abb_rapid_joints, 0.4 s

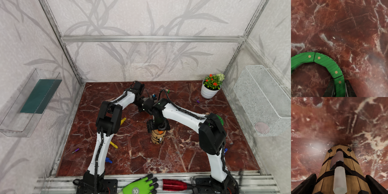R joints 46 119 99 -71 0 39, 274 -18 76, -1 0 -100, 13 -99 0, 79. L joints -21 139 111 -42 27 51, 474 33 17, 11 -54 -84, -98 -22 1, 17. Camera -124 66 885, 63 -1 -78, -1 -100 1
T_ROB_R: MoveAbsJ [45.6,119.1,98.9,-70.5,-0.2,39.2], vmax, fine, tool0;
T_ROB_R: g_MoveTo 78.7;
T_ROB_L: MoveAbsJ [-21.2,139.4,110.7,-41.9,27.1,51.0], vmax, fine, tool0;
T_ROB_L: g_MoveTo 17.1;

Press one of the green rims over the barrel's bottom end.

T_ROB_R: g_MoveTo 71.4;
T_ROB_L: MoveAbsJ [-21.2,139.1,110.3,-41.0,27.8,51.3], vmax, fine, tool0;
T_ROB_L: g_MoveTo 11.7;
